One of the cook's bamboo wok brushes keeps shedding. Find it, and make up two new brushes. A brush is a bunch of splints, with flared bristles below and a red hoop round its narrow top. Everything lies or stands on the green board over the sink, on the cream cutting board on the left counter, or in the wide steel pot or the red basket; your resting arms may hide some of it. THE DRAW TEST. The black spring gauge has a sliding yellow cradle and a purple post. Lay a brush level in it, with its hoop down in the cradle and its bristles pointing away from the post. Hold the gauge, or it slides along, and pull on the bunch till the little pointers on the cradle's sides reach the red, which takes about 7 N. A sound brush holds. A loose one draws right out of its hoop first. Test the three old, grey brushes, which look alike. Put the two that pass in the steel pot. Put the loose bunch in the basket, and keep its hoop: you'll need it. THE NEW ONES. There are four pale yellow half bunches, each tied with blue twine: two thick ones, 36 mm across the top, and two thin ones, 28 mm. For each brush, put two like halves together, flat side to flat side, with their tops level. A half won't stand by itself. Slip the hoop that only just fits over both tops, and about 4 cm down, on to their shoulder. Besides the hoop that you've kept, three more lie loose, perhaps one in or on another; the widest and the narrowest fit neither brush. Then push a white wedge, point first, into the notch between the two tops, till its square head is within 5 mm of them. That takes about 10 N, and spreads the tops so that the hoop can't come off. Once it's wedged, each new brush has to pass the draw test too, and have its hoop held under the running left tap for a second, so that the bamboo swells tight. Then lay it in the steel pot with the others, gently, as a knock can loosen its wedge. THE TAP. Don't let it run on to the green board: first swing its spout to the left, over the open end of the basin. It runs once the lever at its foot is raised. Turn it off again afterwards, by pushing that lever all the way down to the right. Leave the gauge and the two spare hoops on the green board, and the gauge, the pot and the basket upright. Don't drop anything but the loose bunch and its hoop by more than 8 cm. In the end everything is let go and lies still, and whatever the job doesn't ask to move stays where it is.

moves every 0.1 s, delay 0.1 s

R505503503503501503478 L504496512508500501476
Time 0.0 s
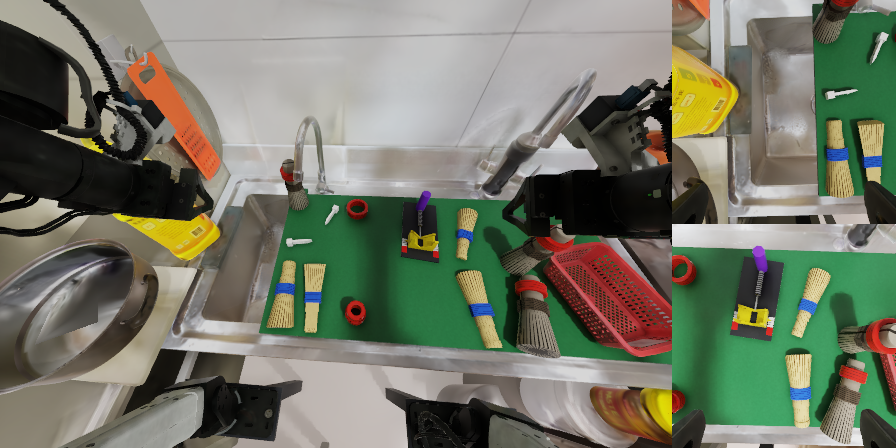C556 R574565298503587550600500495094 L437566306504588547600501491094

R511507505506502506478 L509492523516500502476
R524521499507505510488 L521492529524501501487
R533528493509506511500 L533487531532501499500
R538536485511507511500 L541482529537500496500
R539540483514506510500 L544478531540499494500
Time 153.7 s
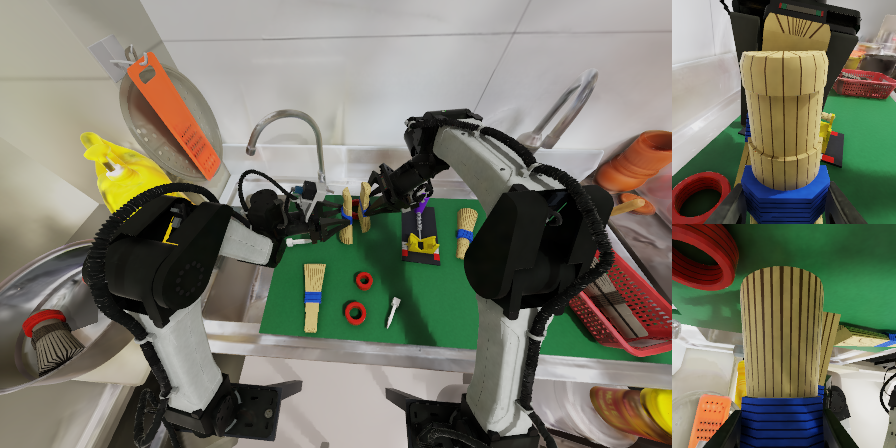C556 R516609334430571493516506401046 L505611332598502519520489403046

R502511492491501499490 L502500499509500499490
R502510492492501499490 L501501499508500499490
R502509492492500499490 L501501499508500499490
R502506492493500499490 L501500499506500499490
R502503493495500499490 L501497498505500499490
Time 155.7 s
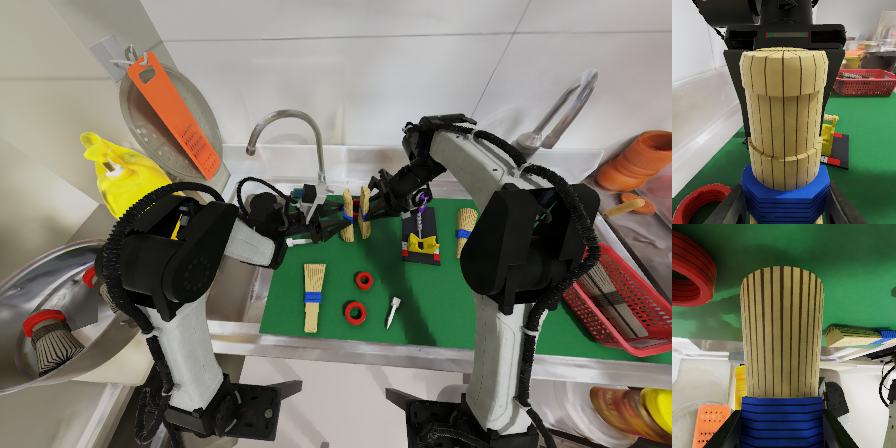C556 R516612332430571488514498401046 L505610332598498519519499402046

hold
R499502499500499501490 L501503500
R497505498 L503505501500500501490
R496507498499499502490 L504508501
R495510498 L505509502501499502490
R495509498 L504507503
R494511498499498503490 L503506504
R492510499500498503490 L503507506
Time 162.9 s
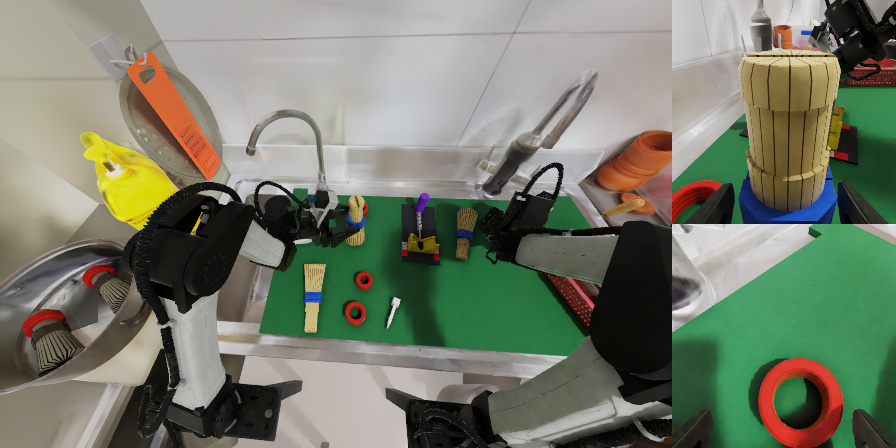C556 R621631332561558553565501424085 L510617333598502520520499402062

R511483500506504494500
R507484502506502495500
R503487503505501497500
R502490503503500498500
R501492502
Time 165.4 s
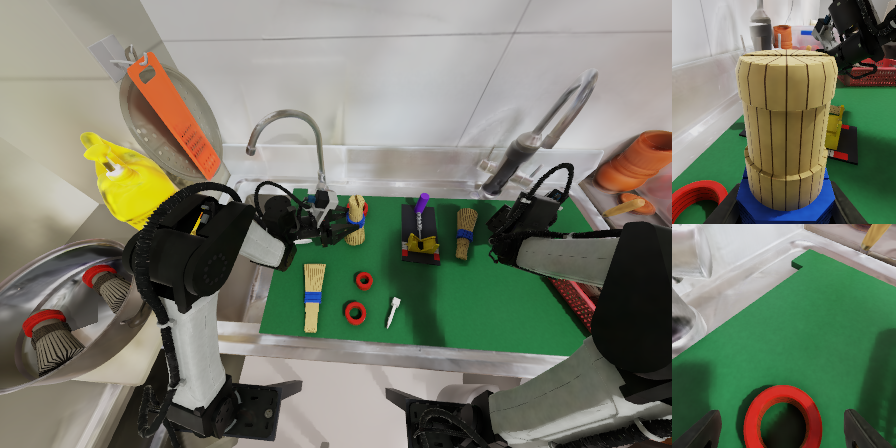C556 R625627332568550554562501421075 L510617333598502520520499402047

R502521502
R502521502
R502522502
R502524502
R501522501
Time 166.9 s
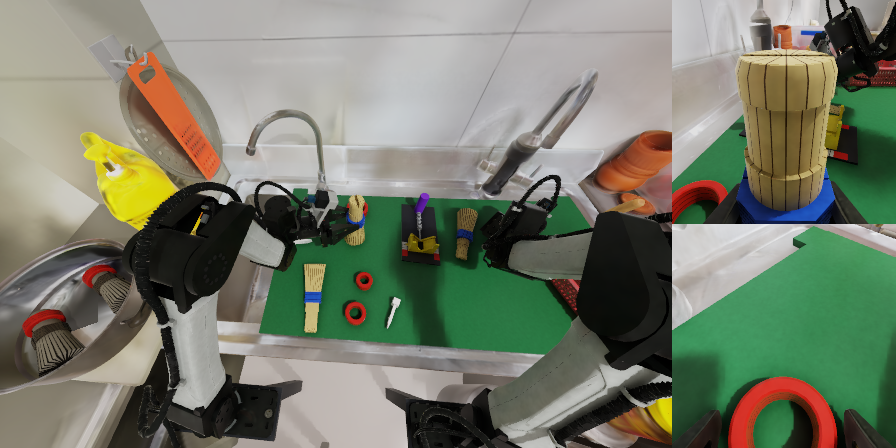C556 R625635333567551554562501422075 L510617333598502520520499402047

hold
hold
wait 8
R500501500500500500460
R500501500500500500460
R500500500500500500460
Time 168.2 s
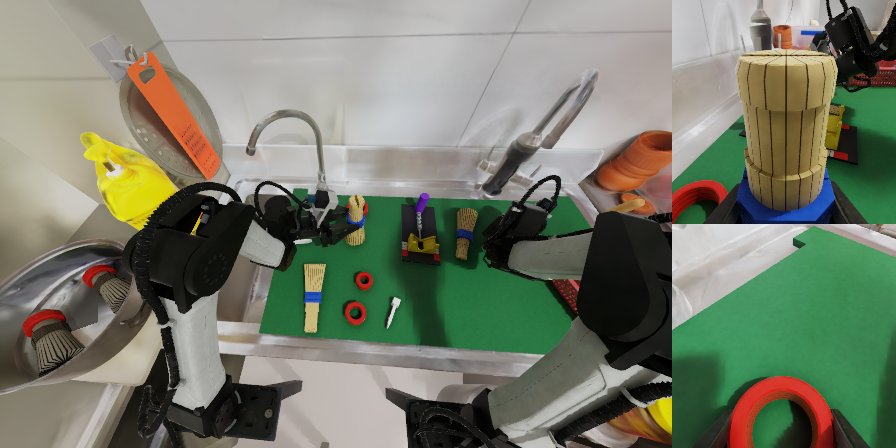C556 R625635333567551554562502422055 L510617333598502520520499402047

R500500500500500500460
R500500500500500500460
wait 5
R499489501
R498478502500499501490
R487463505500491502490
R475448509500484502490
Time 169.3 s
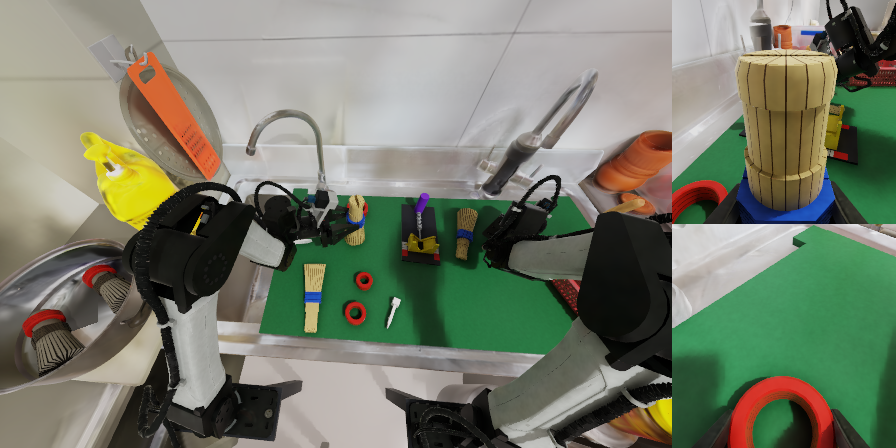C556 R625635333566552554562501422055 L510617333598502520520499402047

R454440513502470501490
R436443514502459499490
R420456509500451498490
R410466508499447497490
R406468507500445496490
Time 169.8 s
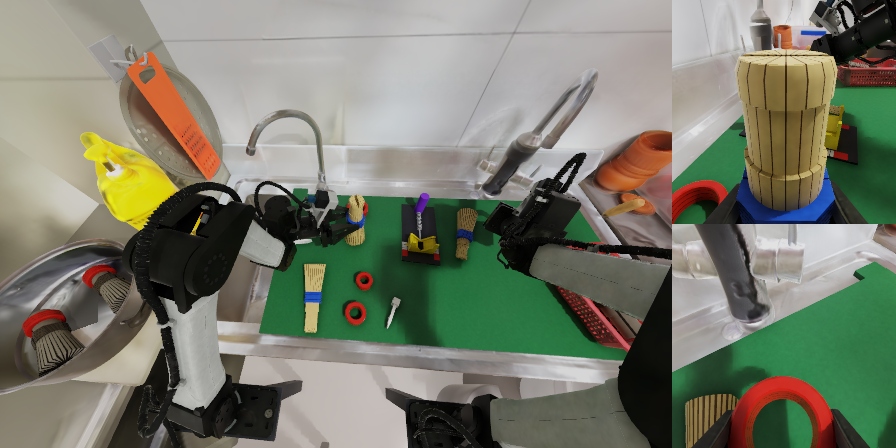C556 R610618335542552574585505448055 L510617333598502520520499402047

R405466506501445495490
R404464504503445495490
R403463501503444495490
R404460498504444497490
R406453498505445498490
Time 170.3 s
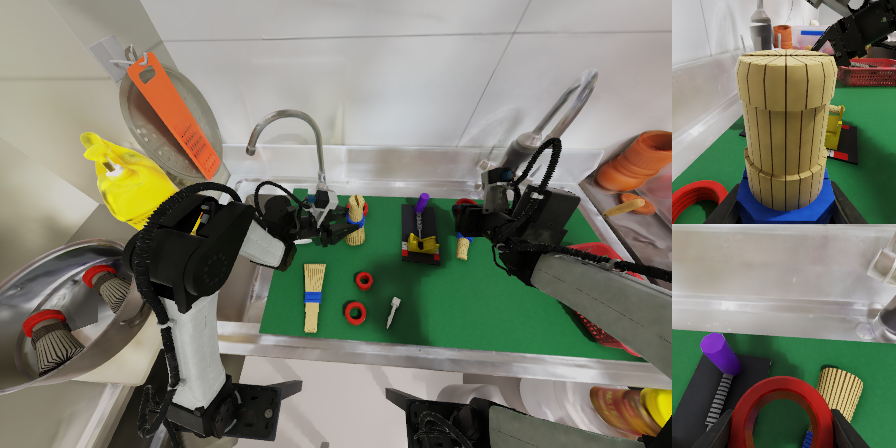C556 R578611337492553585600503508055 L510617333598502520520499402047

R408445497507445498490
R408443494507445498490
R410447490506445498490
R411455487503445498490
R413467484501446498490
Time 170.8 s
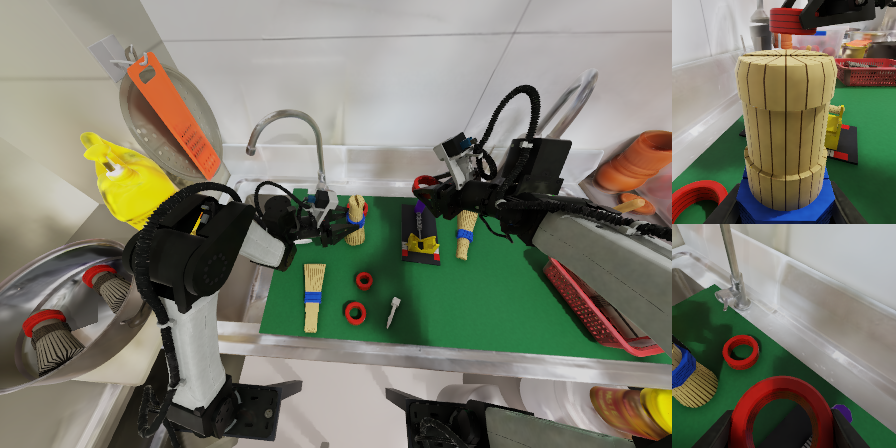C556 R547592341444548568576496565055 L510617333598502520520499402047

R414472479499447499490
R422476472499451500490
R430478467498455502490
R445487466499464502490
R457495469500471503490
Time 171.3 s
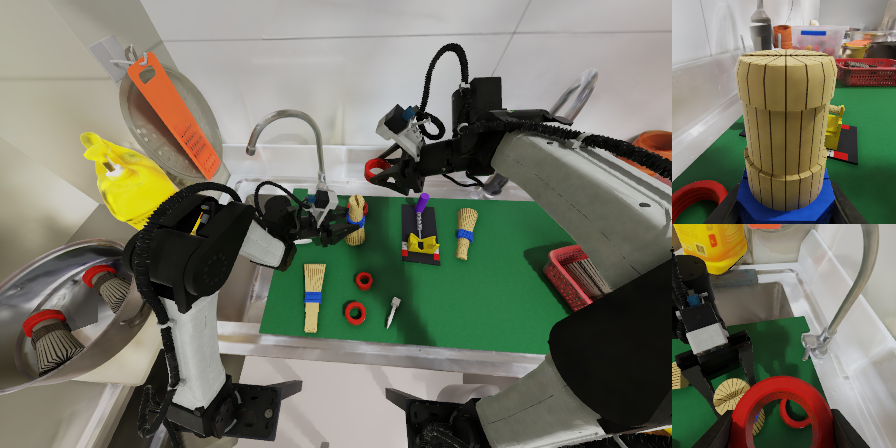C556 R518582341418550530529490595055 L510617333598502520520499402047

R473507472498481503490
R484514479498488503490
R489508484498492503490
R490504486498494503490
R490496489500494504490
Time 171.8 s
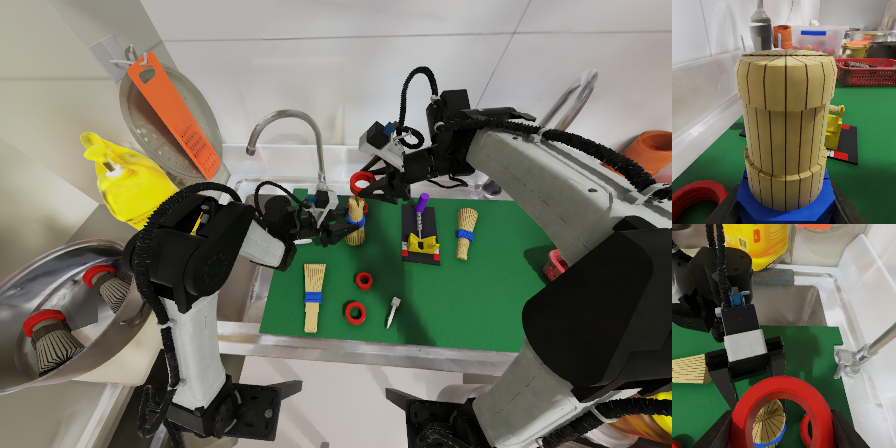C556 R512587336415551516513491599055 L510617333598502520520499402047

R490495490499495504490
R490495490499495504490
R490494490499495504490
R491495490499495503490
R493496492499496503490
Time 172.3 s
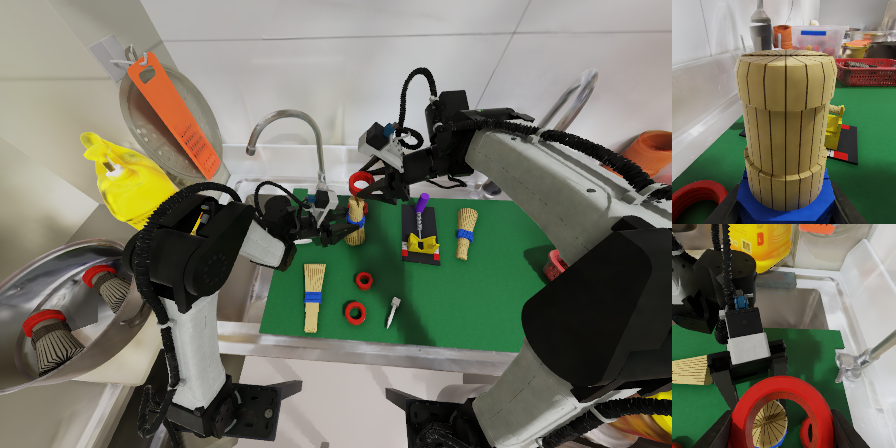C556 R511587336415550515512490599055 L510617333598502520520499402047

R496497494498498502490
R499498497
hold
hold
hold
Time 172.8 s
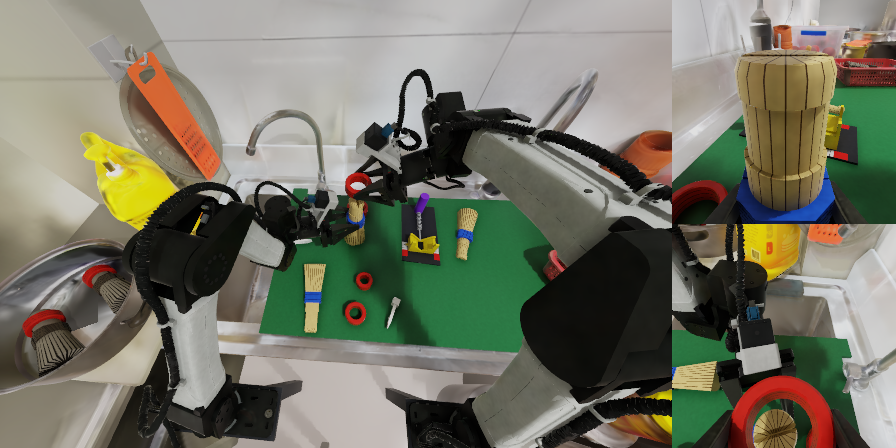C556 R509586334413548512508491599055 L510617333598502520520499402047

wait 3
R500504501500500499490
R500508501498500499490
R500508501
R500511501
R500512501497500499490
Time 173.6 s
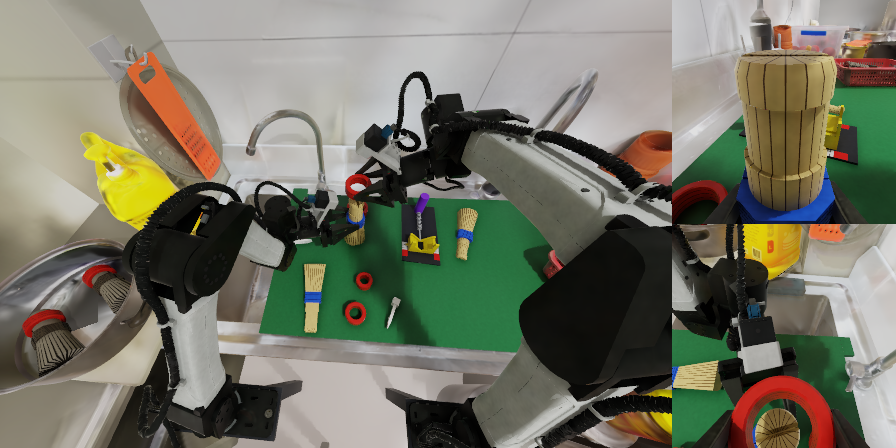C556 R509587333413548511508493599055 L510617333598502520520499402047

R499512501497500499490
R499515500496500499490
R499515500496500499490
R500515499496500499490
R500514499496500499490
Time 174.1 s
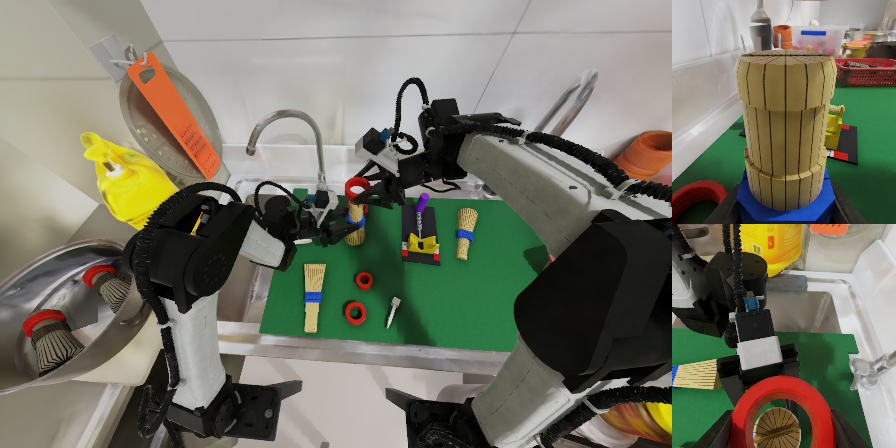C556 R509589334413548509508495600055 L510617333598502520520499402047

R500512499497500499490
R500510498
R500509498
R500508498
R500508498
R500508498
R500508498
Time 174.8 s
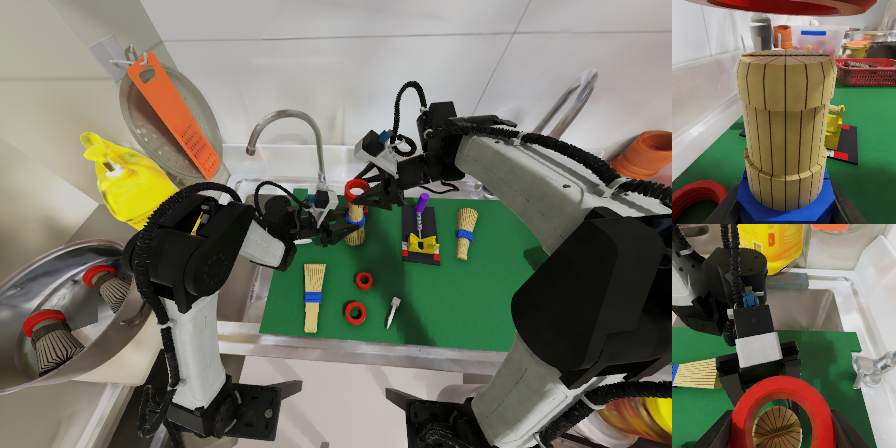C556 R509591334413549509508496600055 L510617333598502520520499402047

R501506499
R501503500
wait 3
R501501502
R501501502
R501501502
R501501502
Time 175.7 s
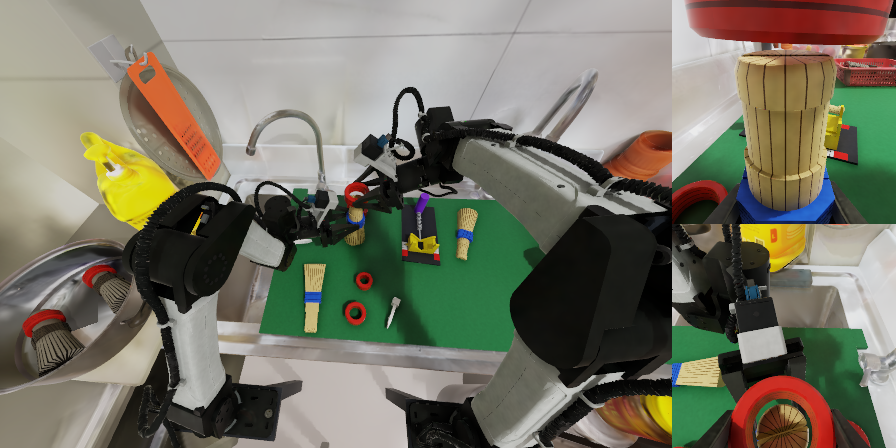C556 R509593333413549507508499600055 L510617333598502520520499402047

R501500502
R501499502
R501498501
R501498501
R500498501
R500498501
R500498501
R500498501
R500498501
R500498501
R501498501
R500498501
R500498501
hold
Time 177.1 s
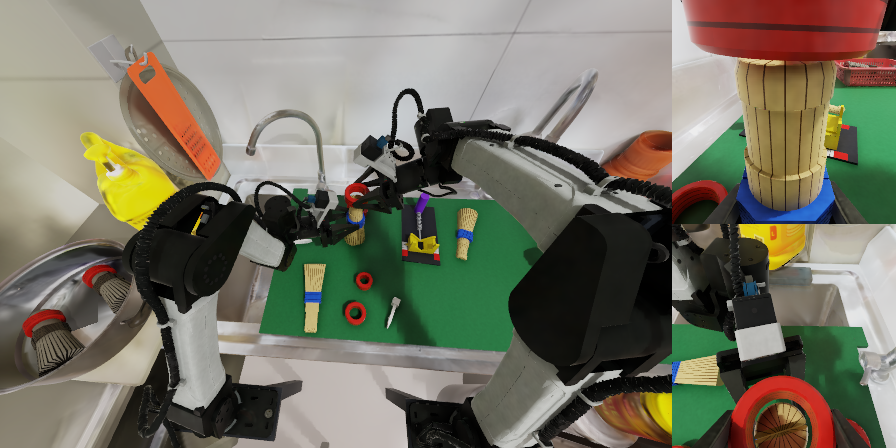C556 R509593334413549507508499600055 L510617333598502520520499402047

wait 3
R500503500499501500490
R500506500498501500490
R501508500
R501510500496500500490
R500513500495500500490
R500514500495500500490
R500512500
R501512500
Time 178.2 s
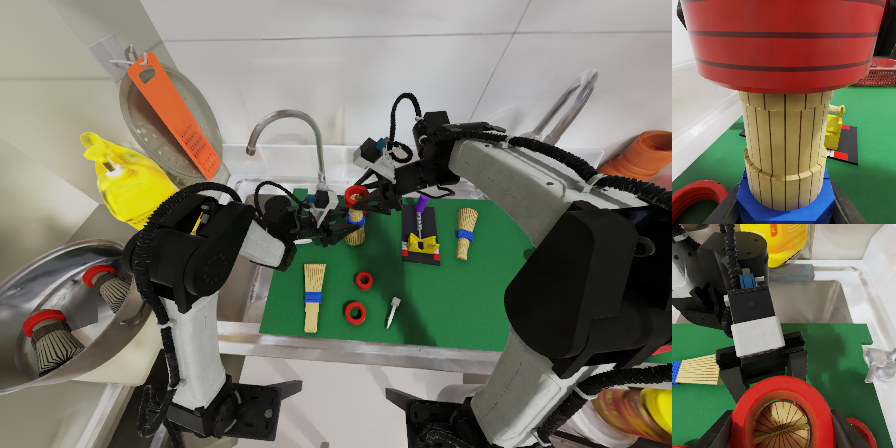C556 R509595334413550506508501600055 L510617333598502520520499402047

R501513500
R500516500
R500519500
R500520500
R501522500
R501520500
R500517500
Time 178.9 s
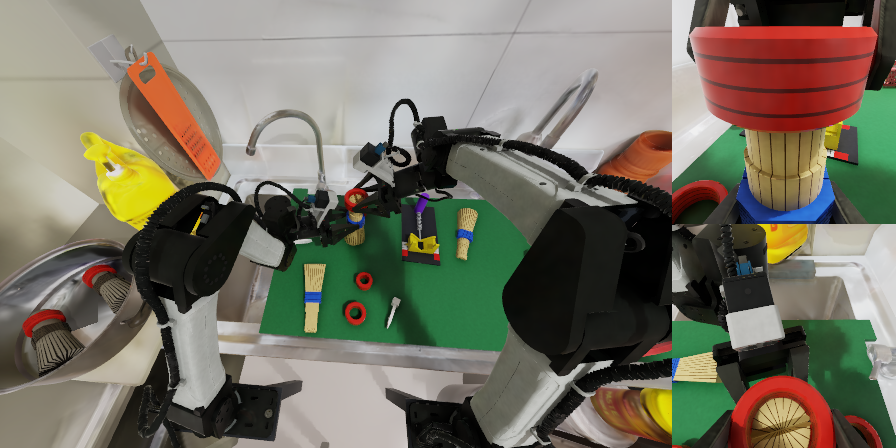C556 R509598334414550506508502600055 L510617333598502520520499402047

R500517499
R500518499
R501518499
R501515500
R501512499
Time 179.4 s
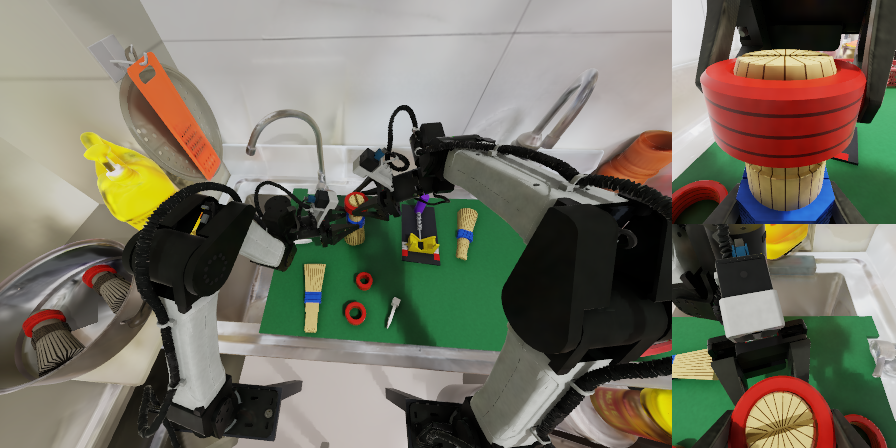C556 R509601334414550506508502600055 L510617333598502520520499402047

R500511499
R500511499
R500511499
R501509499
R500505499
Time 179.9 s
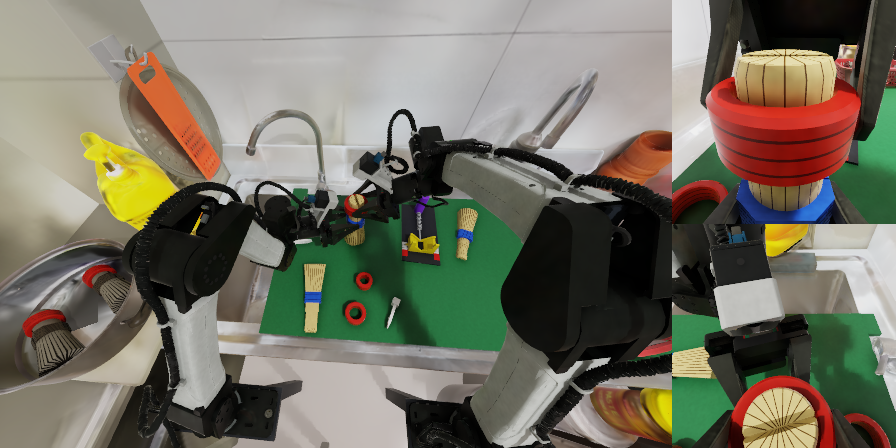C556 R509603334414550506508502600055 L510617333598502520520499402047

hold
hold
hold
R500500499500500500530 L500500500500500500536
R500499499500500500530 L500500500500500500536
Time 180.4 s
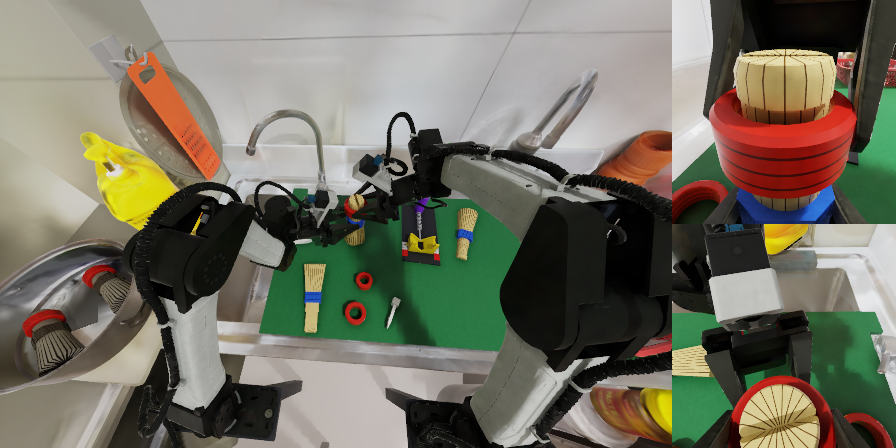C556 R509604334414550506508502600055 L510617333598502520520499402047

R500499499500500500526 L500500500500500500531
hold
hold
hold
hold
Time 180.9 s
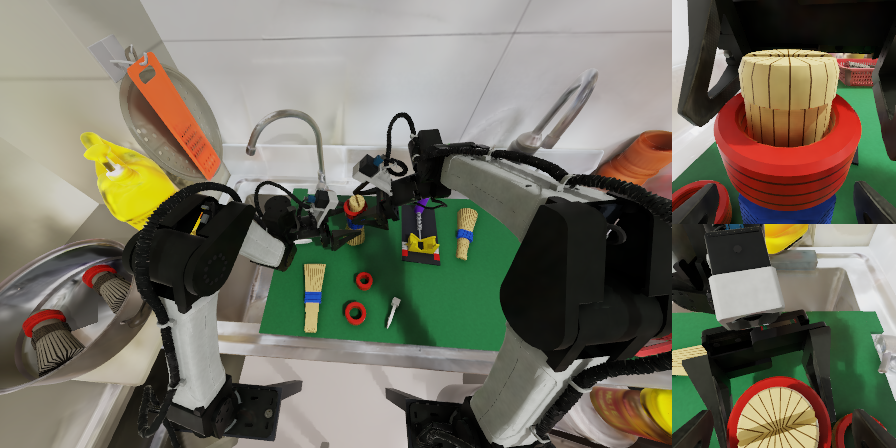C556 R509605334414550505508503600084 L510617333598502520520499402081

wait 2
R506492497498500500500 L493500498
R513486495496500499500 L486500497
R520475493496500499500 L480500495500499501500
R527466494497500500500 L477497494
R532462492495501499500 L475493495503499500500
R533461488493501498500 L476488495505500500500
R527473486488507493500 L479485494506501500500
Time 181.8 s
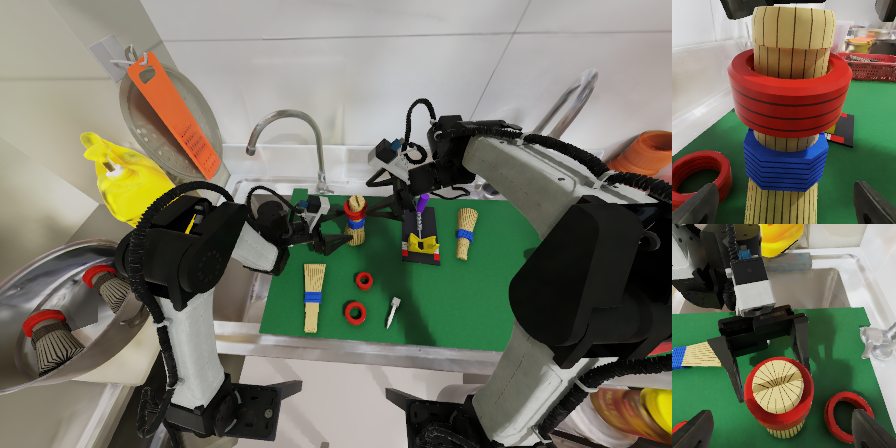C556 R517595334414551507510504599084 L504620331597504522523494403081

R523489484482513488500 L482484494507502500500
R519503480476521483500 L488486495506502500500
R519502479473528481500 L492488496505502500500
R520499474472533480500 L495489496504502499500
R520498475472536479500 L496489497503501499500
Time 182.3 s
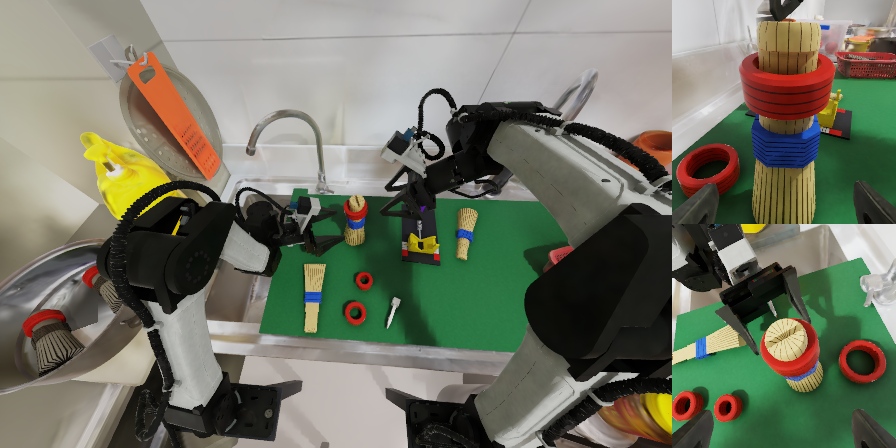C556 R526594329424565508531525592084 L500619330597504522522497403081

R518503471471538479500 L495489497503501499500
R517507468470539479500 L495489498504501499500
R518509463470540478500 L496489499504500499500
R519508460470541476500 L498491500503500500500
R519508456470540475500 L500494499
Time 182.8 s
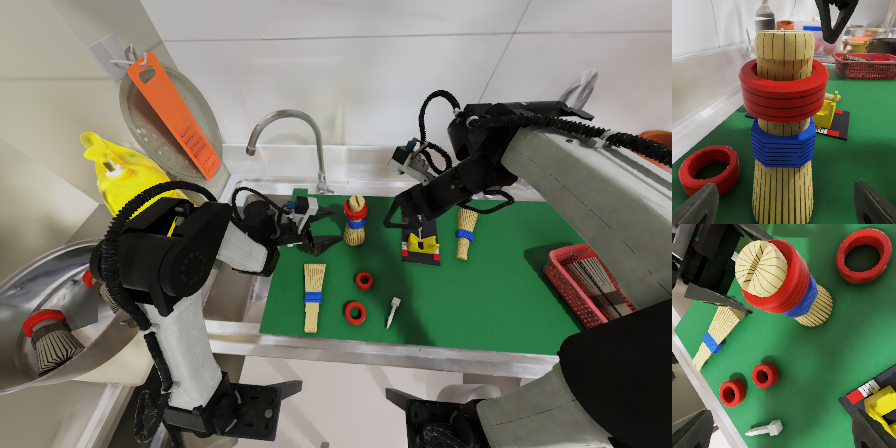C556 R532598318446584509572540556084 L499618329598503522522498402081

R518509454471540475500 L500497500
R516514456473541475500
R514518459476541476500 L500503500
R509525461478541477500 L500503500
R505531463479542478500 L500503500
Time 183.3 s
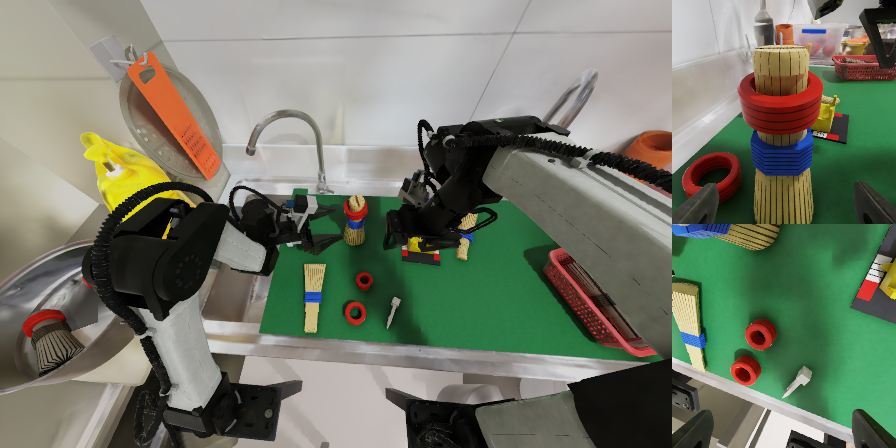C556 R535606303471596494596529503084 L499616329598503522522500402081

R503538464482540478500 L500502500
R501543467485537479500 L500502500
R503538476491527483500 L500502500
R505532484495517488500 L500502501
R506518496500509492500
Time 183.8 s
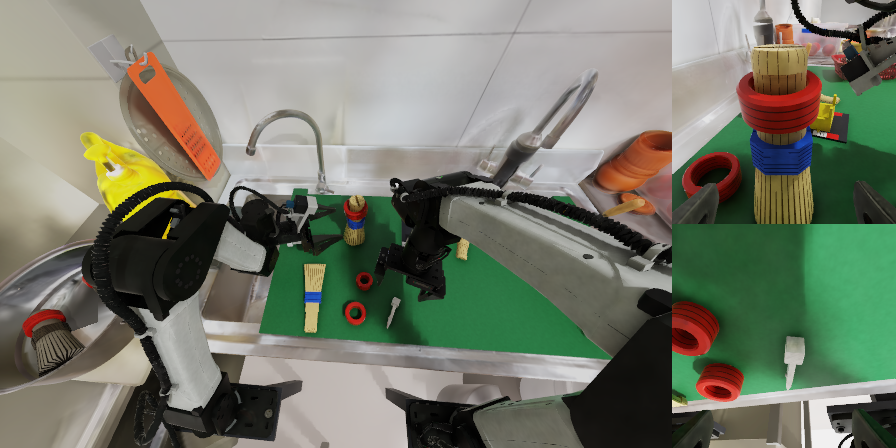C556 R534622287485596475592504462084 L499616329598503522522501402081

R505508501502504494500
R505501504502502495500
R505500502501500495500
R506500500501500495500
R506499500501500495500
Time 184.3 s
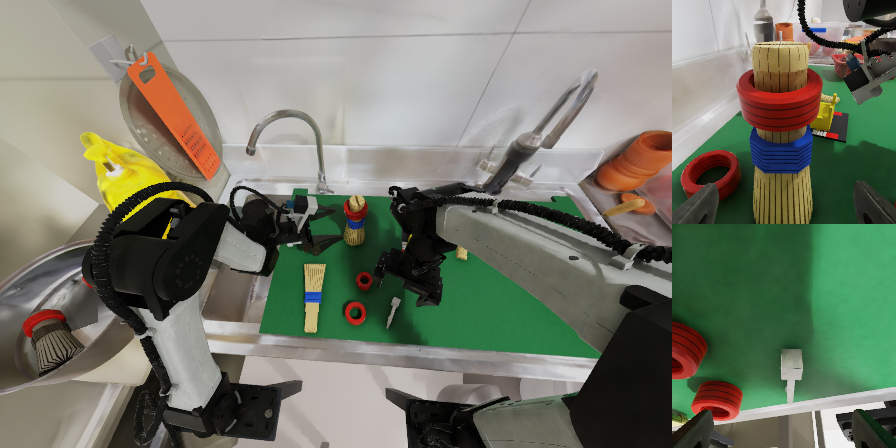C556 R535626286486596476589502455084 L499616329598503522522499402081

R505499500500499496500
R503499499500499497500
R502499499
R501498499
R500498499
